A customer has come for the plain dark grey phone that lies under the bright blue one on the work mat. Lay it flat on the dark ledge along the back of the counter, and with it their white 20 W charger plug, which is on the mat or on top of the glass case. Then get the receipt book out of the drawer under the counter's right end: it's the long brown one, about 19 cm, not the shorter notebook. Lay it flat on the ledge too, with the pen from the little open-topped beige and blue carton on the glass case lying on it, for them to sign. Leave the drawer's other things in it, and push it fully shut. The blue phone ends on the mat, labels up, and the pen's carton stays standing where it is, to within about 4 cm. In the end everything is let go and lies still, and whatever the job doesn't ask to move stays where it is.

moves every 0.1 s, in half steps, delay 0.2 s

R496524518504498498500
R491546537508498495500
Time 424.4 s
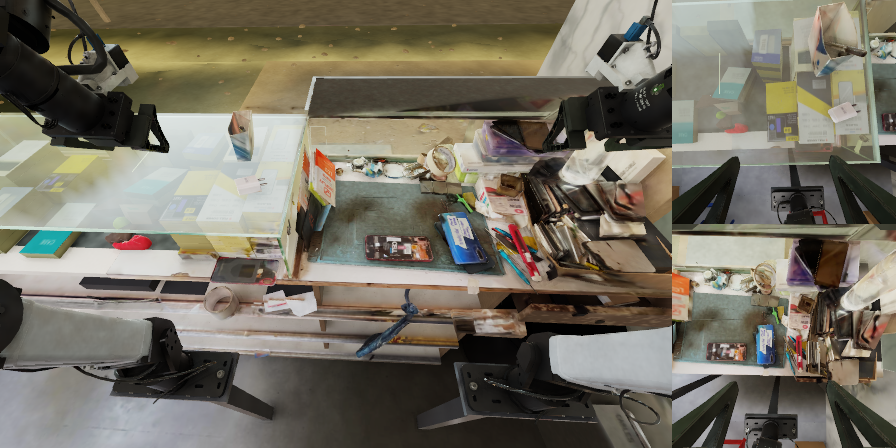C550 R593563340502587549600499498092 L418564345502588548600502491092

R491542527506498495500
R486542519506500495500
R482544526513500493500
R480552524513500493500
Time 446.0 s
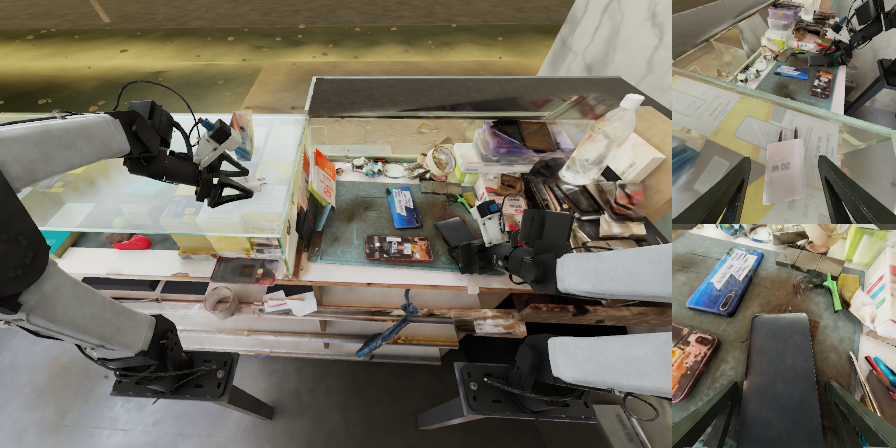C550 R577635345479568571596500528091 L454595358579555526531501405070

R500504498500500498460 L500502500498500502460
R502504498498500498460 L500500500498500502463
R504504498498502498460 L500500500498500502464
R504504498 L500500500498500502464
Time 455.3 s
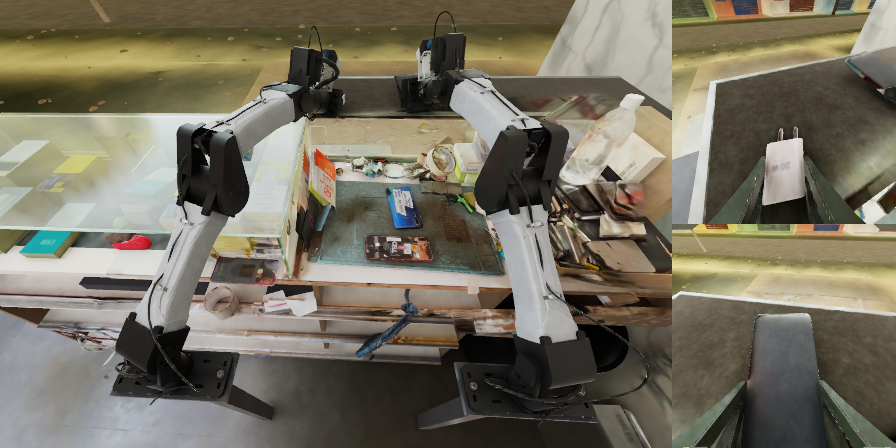C550 R554588447488547588599500513072 L499592441537543582591501458037

R489500507 L504504500
R489500507 L504504498
R489500507 L504504498
R489500507 L504504498
R489500507 L504504498
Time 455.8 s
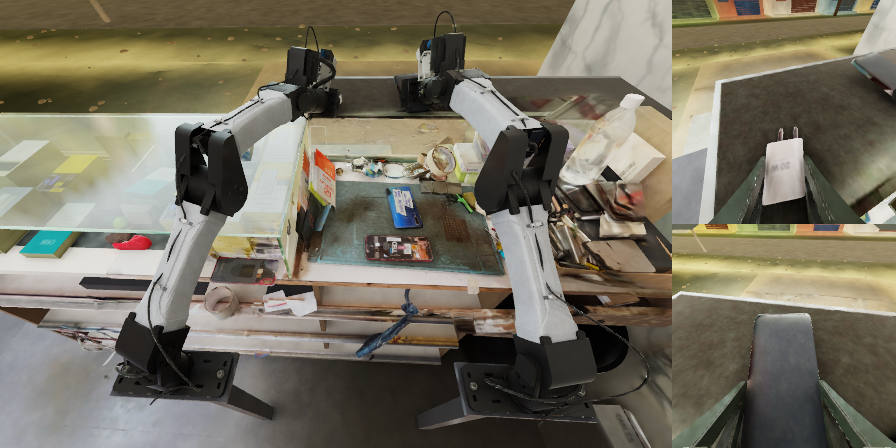C550 R554588447488547588599500513072 L497592442537543583591501459037

R489500507 L504504498
R489500507 L504504498
R489500507 L504504498
R489500507 L504502498
R490502505 L504504498
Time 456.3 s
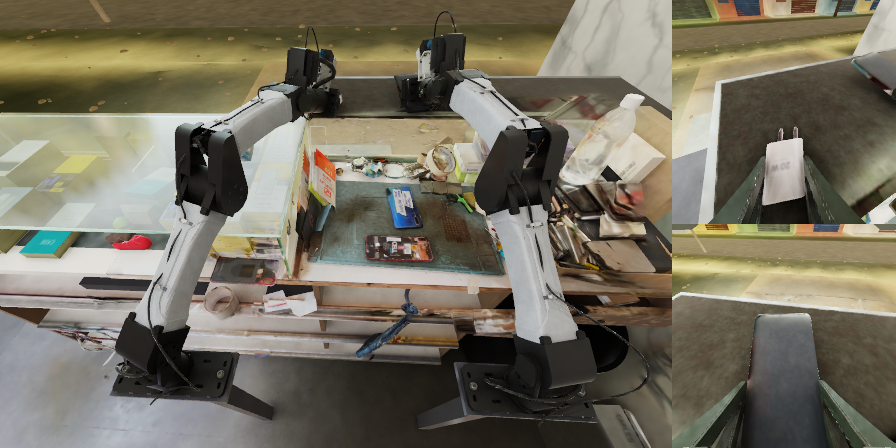C550 R554588448488546588599500513072 L498592442537543583591501459037

R490502505 L504502498
R490502503 L504504498
R490500503 L504502498
R490502503 L504504498
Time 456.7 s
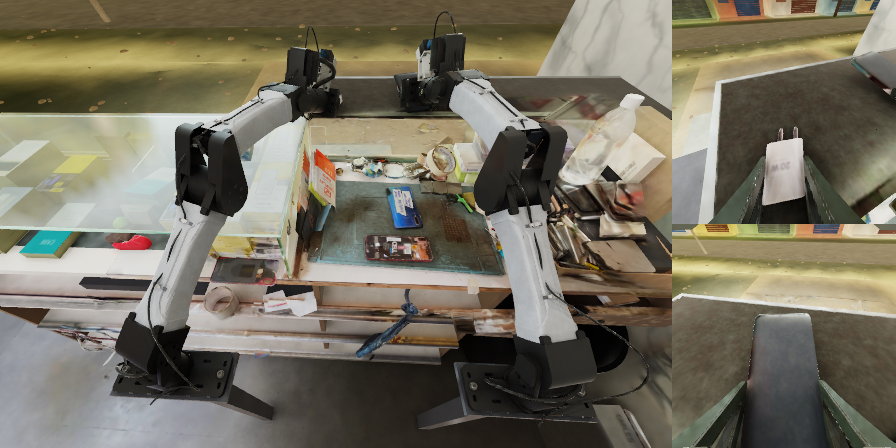C550 R554588448488545588599500513072 L498592442537543583591501459037

R490502503 L504504498
R490502503 L504502498
R490502503 L504502498
R492502503 L504502498
R490502503 L504502498
R490508503500498500508 L504502498498500500534
R492514503 L504502498498500500534
R490518503 L504502498498500500527
R490524501 L504498500
R490526499 L504498500
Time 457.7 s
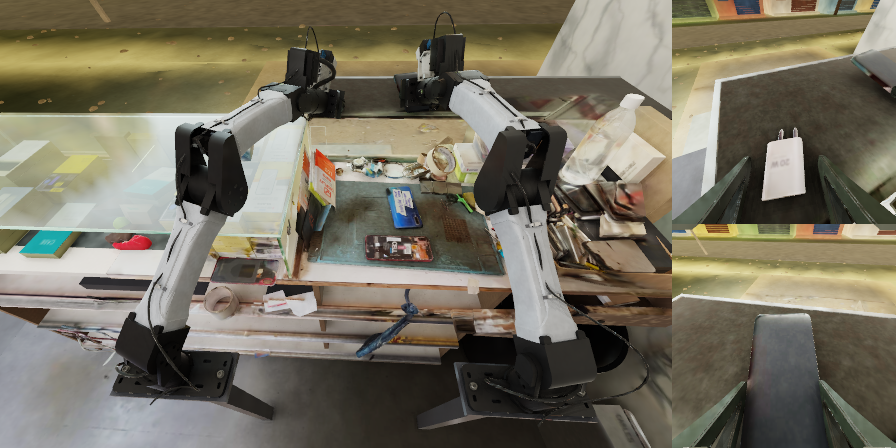C550 R554588448488545589599500513072 L497592442537543582591501459069

R492520497 L506496499
R492504497 L504492500
R493504493 L504490500
R493504491496496498518 L504490500
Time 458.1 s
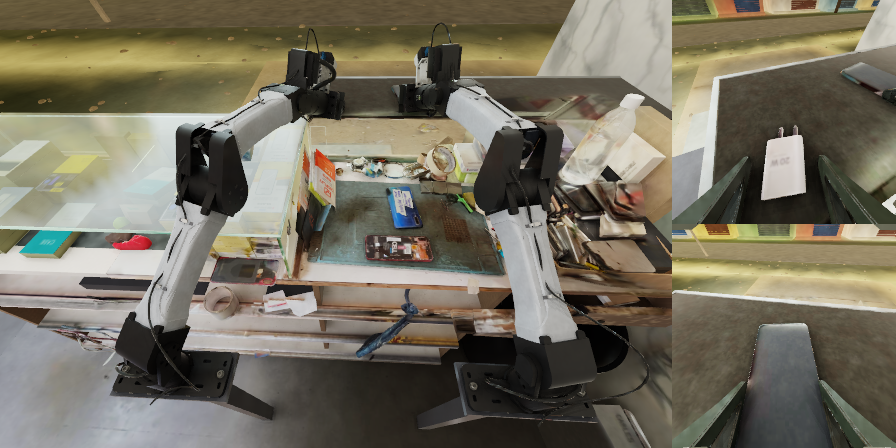C550 R554592449488544589599500513072 L497593442537544582591501459069

R493504491496496498518 L504490500
R493504491496498498510 L506490499
R495504490 L504490500
R495504490 L504490500
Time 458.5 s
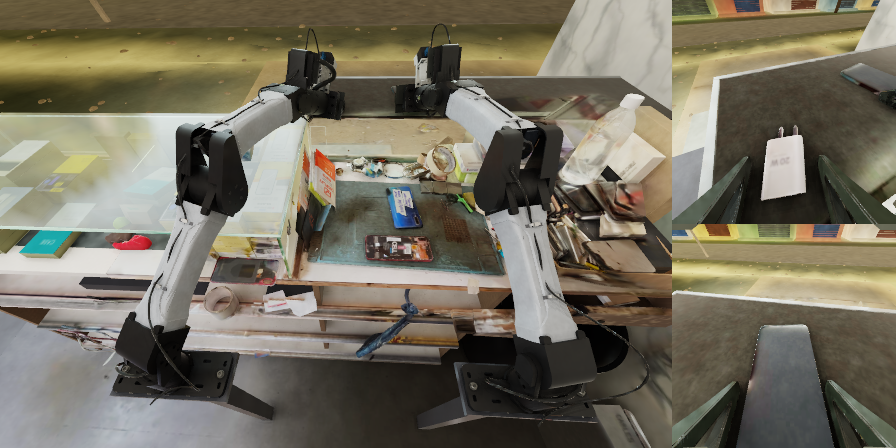C550 R554592450488544589599500513089 L497593442536544582591501459069

R493504491 L504492500
R495504490 L504492500
R493504491 L504492500
R495504490 L504492500
R495504490 L504492500
R495504490 L504492500
R493504491 L504492500
R493504491 L504492500
R495504492 L504492500
R495504492 L502494500
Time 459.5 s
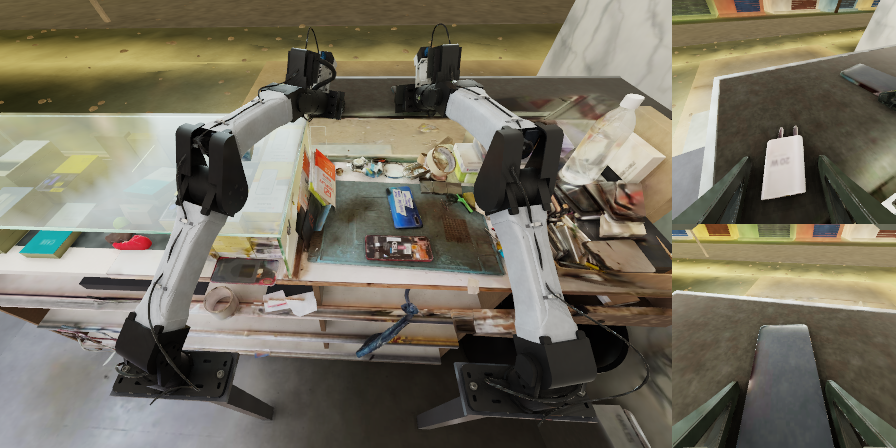C550 R554592449488544589599500513089 L497593442537544582591501459069

R495504492 L502496500
R495504492 L502496500
R493504493 L502496500
R495504492 L502496500
R495504492 L504496500
R495504492 L502496500
R493504493 L502496500
R493504493 L502496500
R495504492 L502496500
R496474480 L497466488
R499446468 L494436476
R501412448 L484402459
R504384435 L476366442506500497500
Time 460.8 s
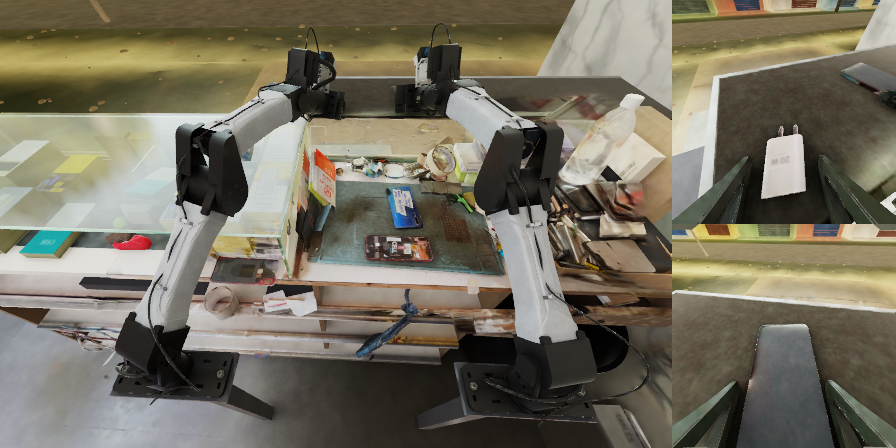C550 R554592448488545588599500513089 L497593441536546581591501459069

R507378425510498501500 L471364428510500495500
R509374421516498502500 L468376423514500495500
R523384421516500502500 L470400418512500495500
R535398424512504503500 L474426414506502497500
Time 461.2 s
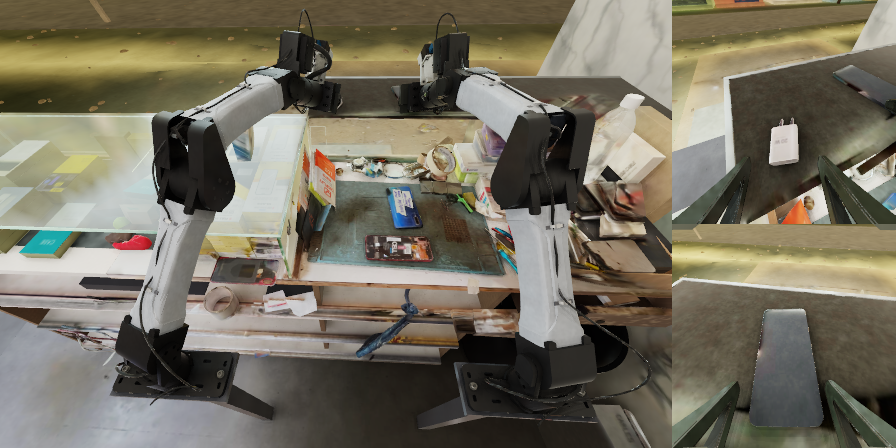C550 R555590440488552584599500514089 L495586435536549580591501459069

R544412432511506505500 L476438418
R561422444509510505500 L480434416506502497500
R582428454507516507500 L485426409508504497500
R594432457505520510500 L493422402508504497500
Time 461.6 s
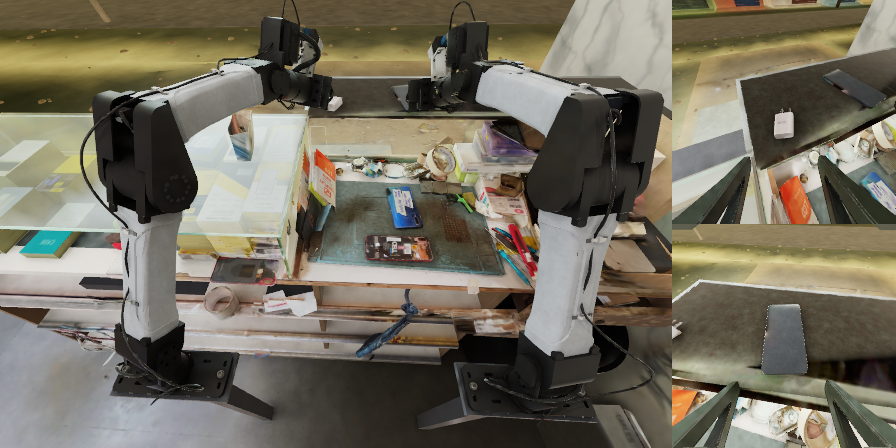C550 R557582427488553584599500514089 L490577424536547581591501459069

R571438465507516507500 L499432424510504497500
R565440466507516507500 L499440422508504497500
R571444461505518508500 L494454414506504497500
R584444456503522510500 L491456402504504498500
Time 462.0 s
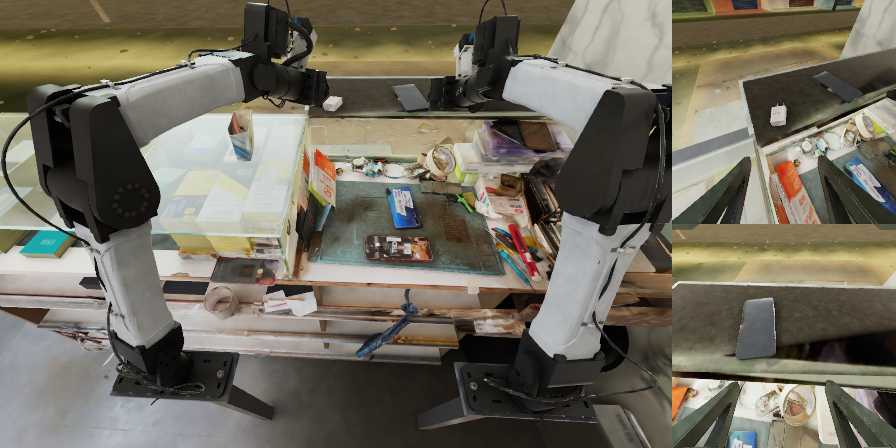C550 R570580421495555583600502504089 L487569411538546581590501457069

R571440465507518507500 L495452422506504497500
R569438463507518507500 L490452421508504497500
R570444455505520508500 L486468413
R581448448503522510500 L484476399504504500500
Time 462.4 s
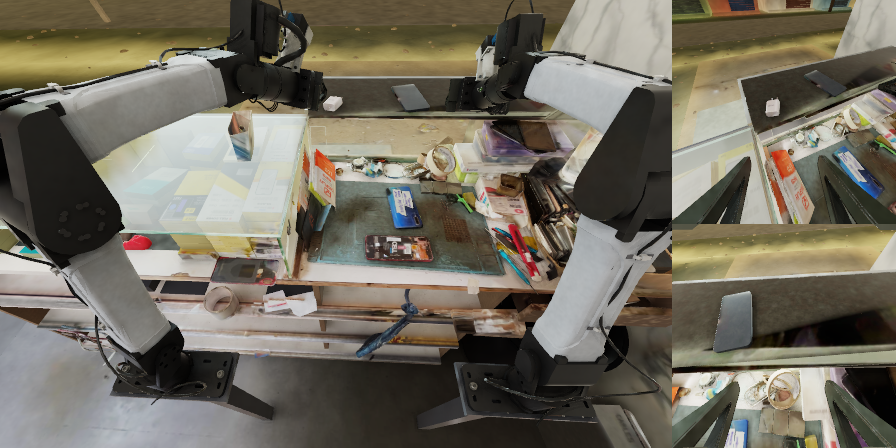C550 R581580416501559581600505495089 L486565400540545580589501455069

R566444459507518507500 L488470421504504498500
R562444458509518507500 L481474423506502499500
R562450450507520507500 L472488418506502501500
R573454439503524508500 L469496405506502503500
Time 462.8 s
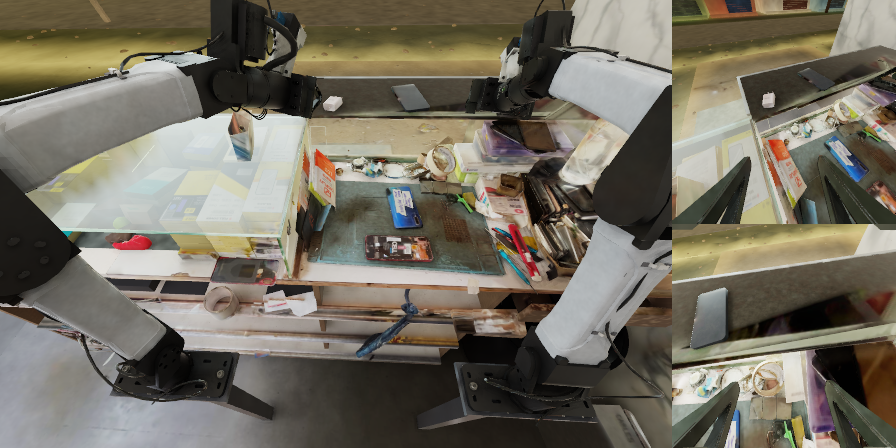C550 R591580410507563578599508485089 L484563388541545580589501454069

R562450454507520505500 L477486426508502501500
R560450452507520505500 L466486441517500506462
R559456444505520508500 L451502450521496514463
R570458433503524508500 L437512448522496520483
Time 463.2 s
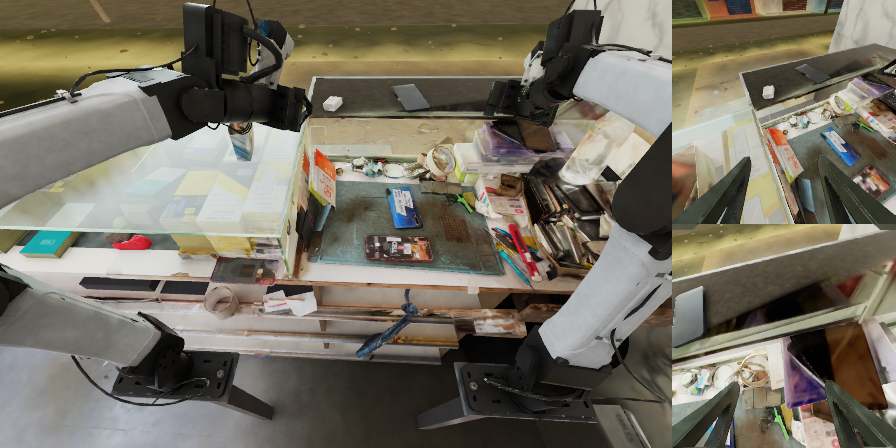C550 R601581402512566574596510475089 L480562377541543580589502454059

R555452448507520505500 L448504461520496518500
R549452447509520505500 L449498473522494520500
R550460439507522505500 L440502484524490522500
R561464426503526508500 L430510485523488526500
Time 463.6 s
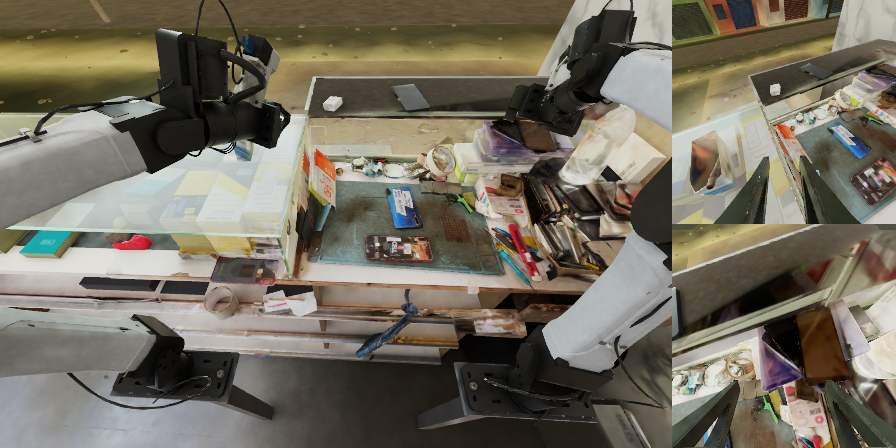C550 R610581394517570570593512465089 L474564371538538584589511455032

R549460445507520505500 L443506487518490522500
R545460445507522505500 L445504489518490522500
R544466436505522506500 L441504490520488524500
R553468423503526506500 L433508488523486526500
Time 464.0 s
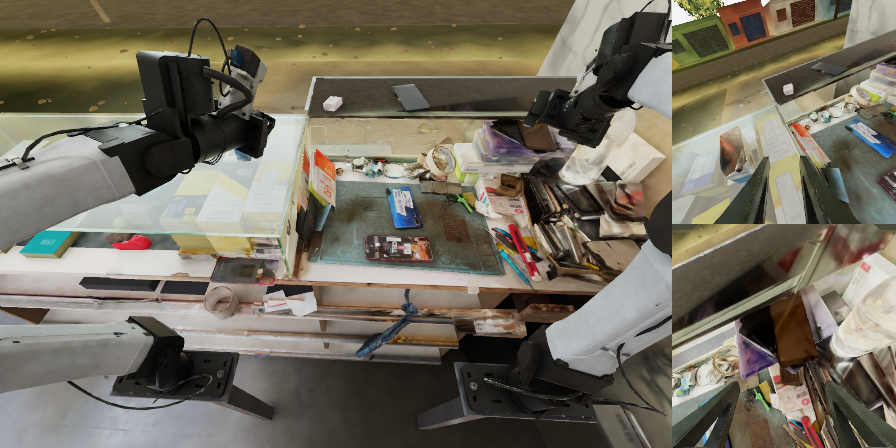C550 R617582385521573565588515455089 L466565370530533589589523461032

R543462442506522503500 L447504489518488522500
R536462440506522503500 L446508485516488525500
R538470430505524506500 L442508485516486525500
R544474415503528506500 L432510482519484528500
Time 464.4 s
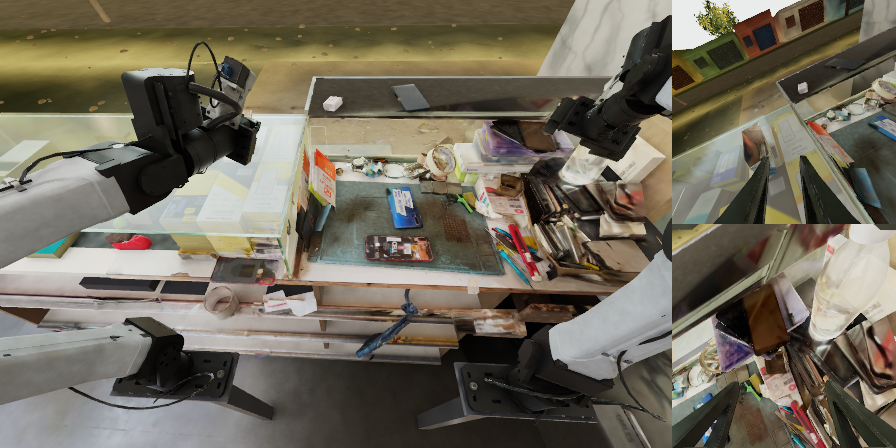C550 R624583376525576560582516446089 L459566370523527593589534468032

R536468438506522503500 L448506485514488523500
R528470439506522503500 L467506487508492517500
R527476429504526504500 L481502490505496512500
R532480413503530506500 L485500489505496508500
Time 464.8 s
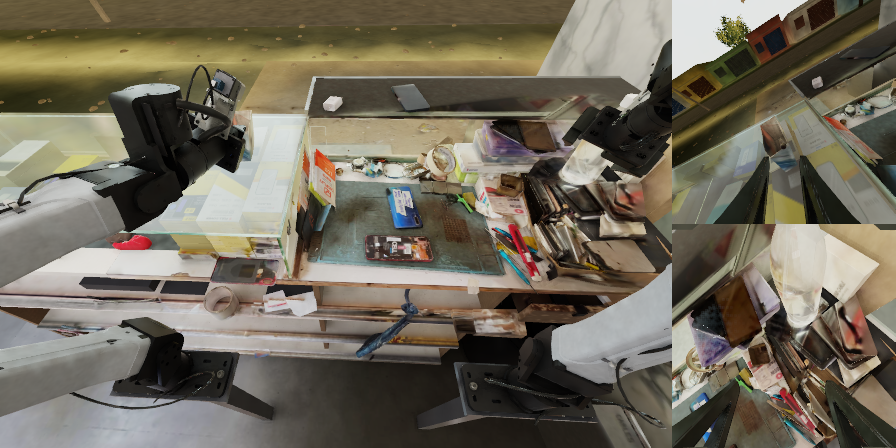C550 R630584364528580553574517435089 L452567369514522597586545477032

R528472435506524501500 L487502489505496506500
R524474435506524501500 L487502489504498504500
R521482428504526504500 L489502489
R522486412501530506500 L489500489
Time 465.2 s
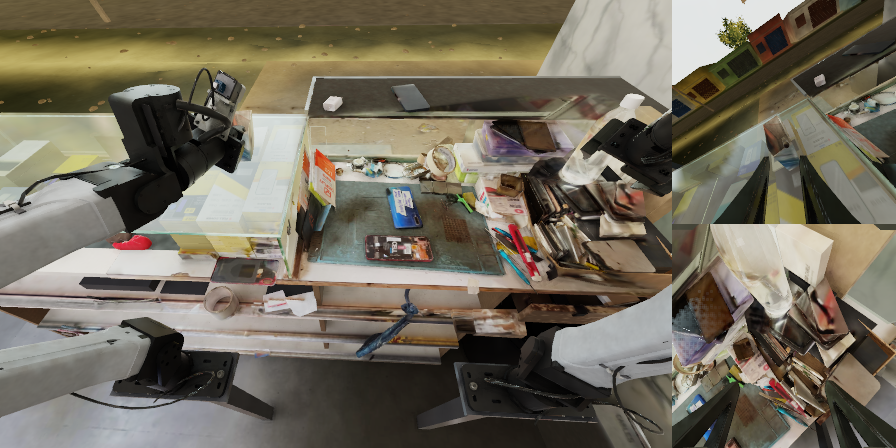C550 R633585353531583547565518426089 L451567369513521597585548478032

R518478434504524504500 L489500489
R514480436504524502500 L489500489
R511486427504528504500 L491500489
R510490411503532506500 L491500489
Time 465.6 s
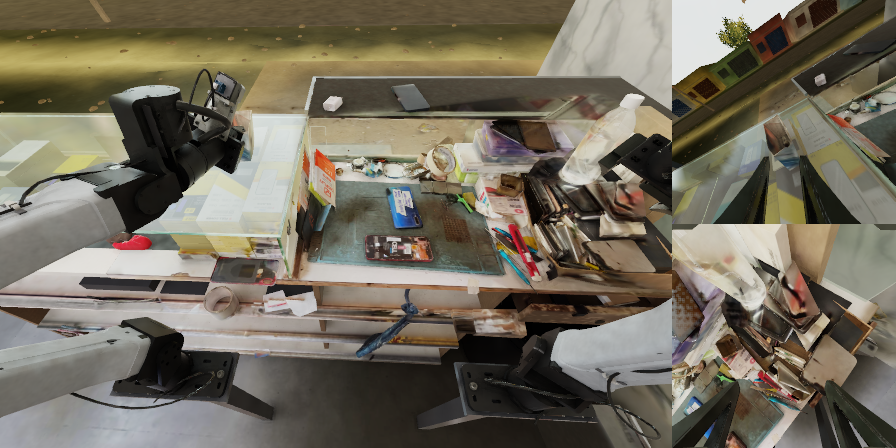C550 R636587342532586541555518419089 L451567369513522597585548478032

R510482437504526502500 L491500489
R504484439504524502500 L491500489
R501492430502528504500 L491500489
R498496414501532506500 L493498491
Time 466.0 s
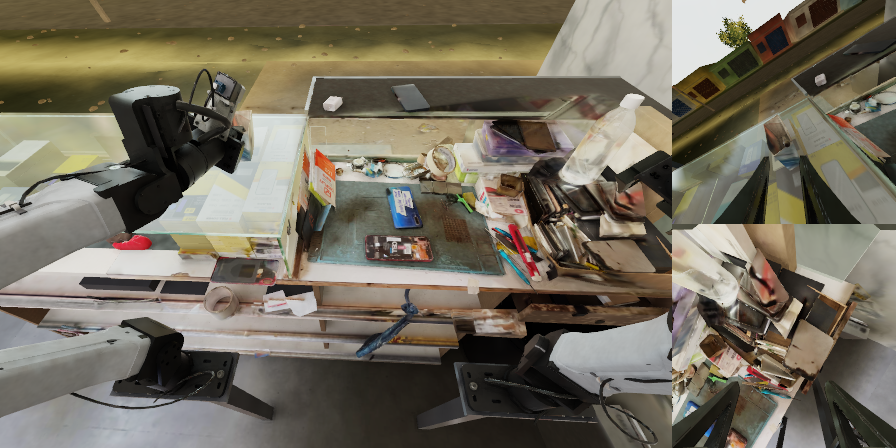C550 R636589329532588534542519411089 L450567369513521597585548478032

R496496416502534504500 L495498494
R494502416502536504500
R493504422503534506500
R499518430503534506500
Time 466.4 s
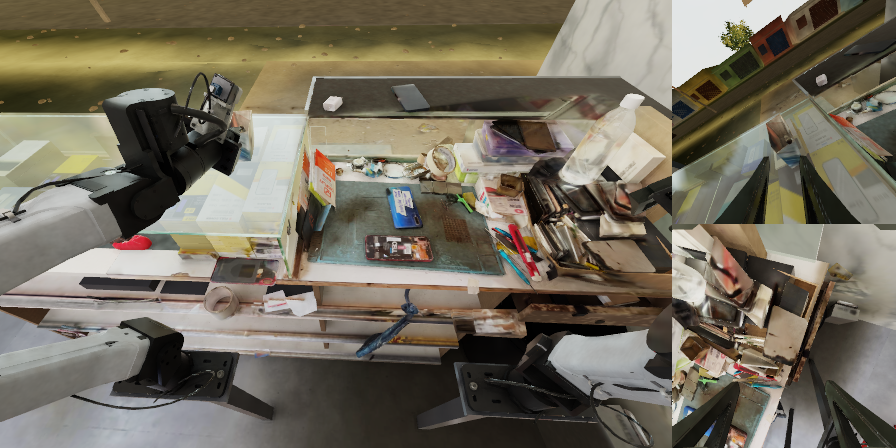C550 R635592316531592526527518405089 L450567368512520597585549479032

R506532435505532506500
R506540441505532508500
R518544462509524505500
R528550479512518503500
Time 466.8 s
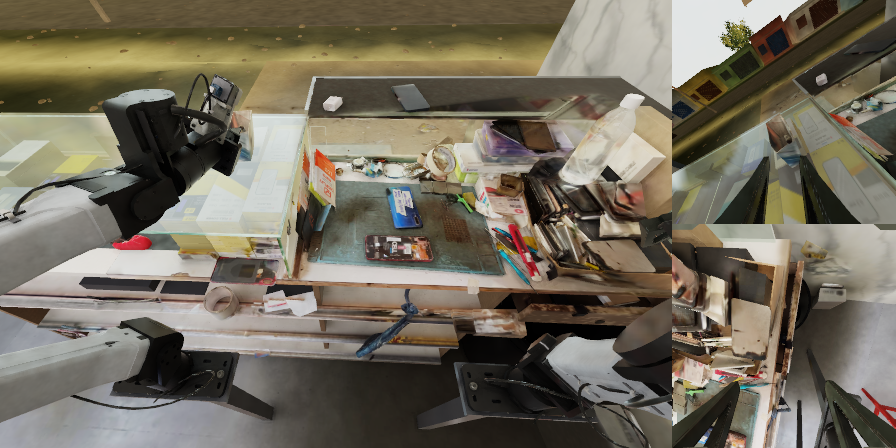C550 R634598304529594518510516402089 L449567368512520597585549479032

R531558487514512503500
R519542492511506505500
R520544498510500503500
R530548503514498499500
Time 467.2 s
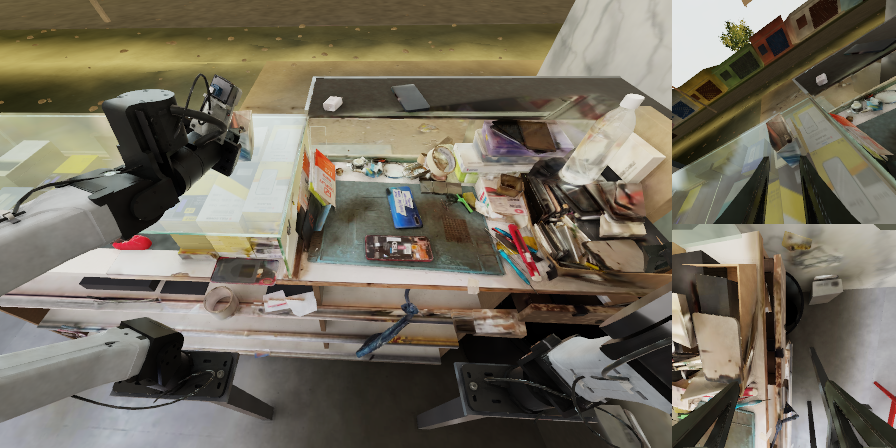C550 R638611297527595516495518402089 L449567368512520597585549479032

R530560501514496501500
R520546500510496503500
R514534501510494499500
R516526502512494497500
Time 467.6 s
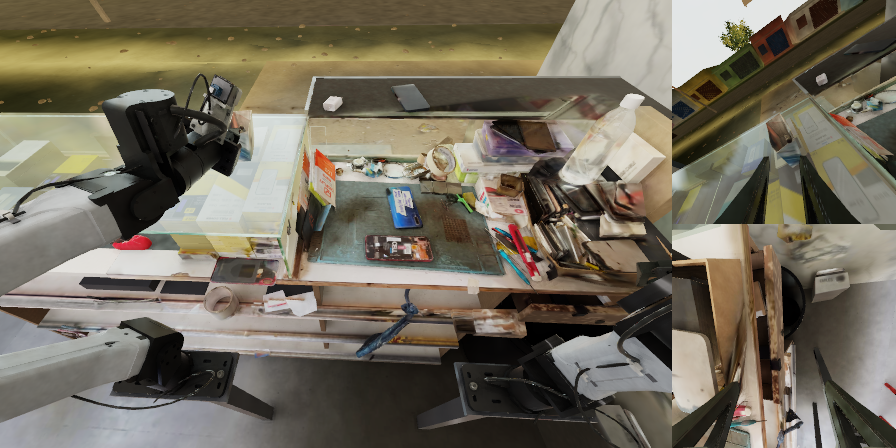C550 R642621296525595520492522403089 L449567368512520597585549479032

R514526499510496497500
R512522501510496497500
R512514501508496497500
R512508503508496495500
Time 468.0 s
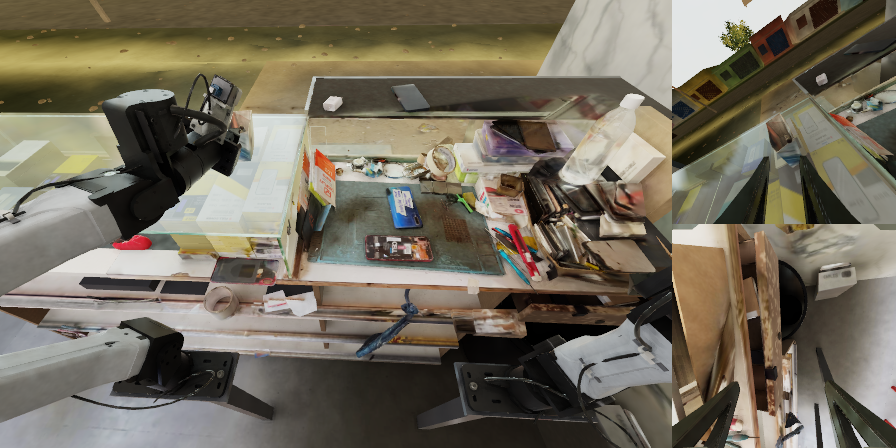C550 R643628296524594523493525403089 L449567368512520597585549479032

R512506503508496495500
R512506503508496495500
R514506501508496495500
R514506501508496495500
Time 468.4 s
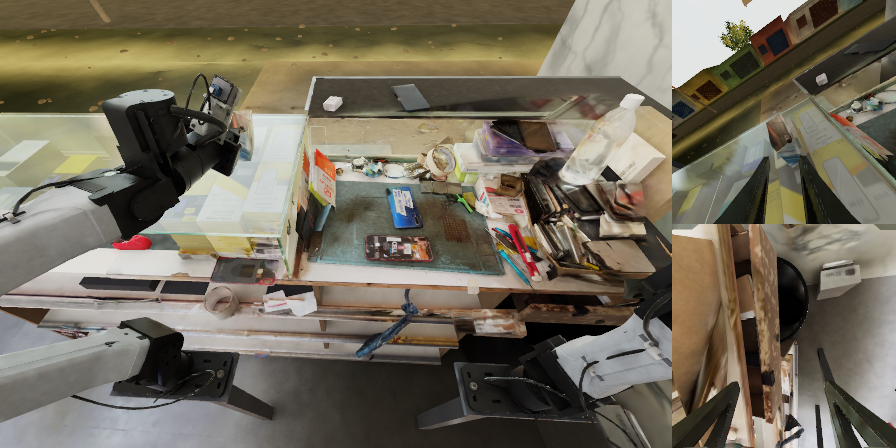C550 R644632295524594524493527404089 L449567368512520597585549479032

R512500503506496495500
R510494503506498495500
R513488505506498495500
R513488505505498493500
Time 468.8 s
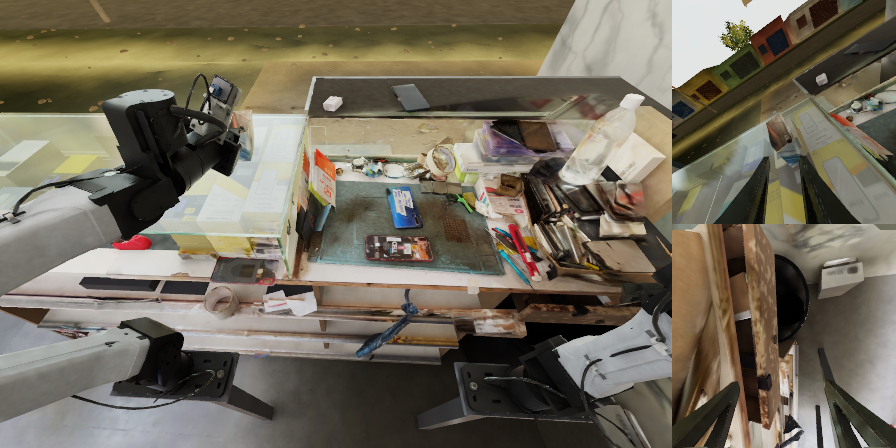C550 R644634295523594525493528404089 L449567368512520597585549479032

R513488505505498493500
R512488503505498493500
R513488505505498493500
R513486505505498493500
R513486505505498493500
R513486505505498493500
R513486505505498493500
R513486505505498493500
R513486505505498493500
R512486503504498496500
R510488503
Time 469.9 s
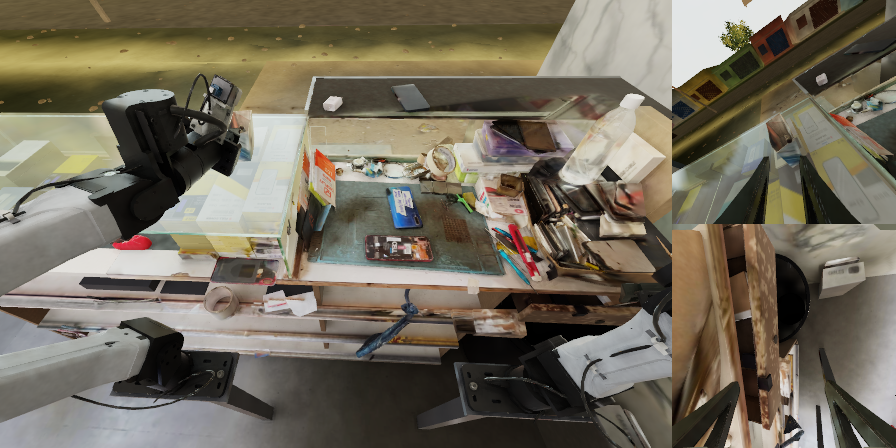C550 R644635295523594526494528404089 L449567368512520597585549479032

R510488503
R510488503
R511508509
R512528517
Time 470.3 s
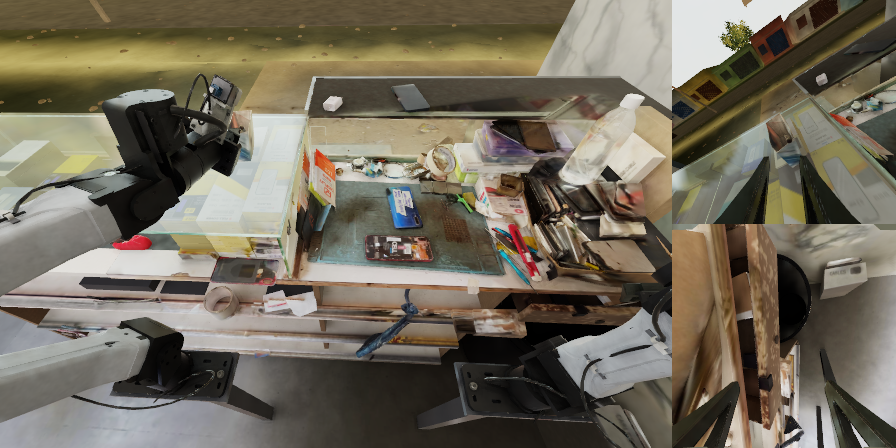C550 R644634295523593527494529405089 L449567368512520597585549479032

R504550522
R486568521499502506500
R484568520499504508500
R486564517497504506500
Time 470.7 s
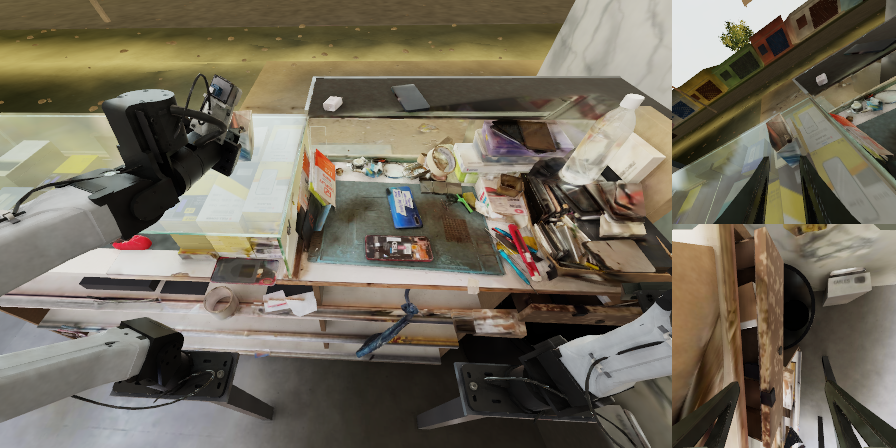C550 R648638298528592529497531405089 L449567368512520597585549479032

R487558511497504506500
R486554505497504506500
R488550497495506507500
R487546493495506507500
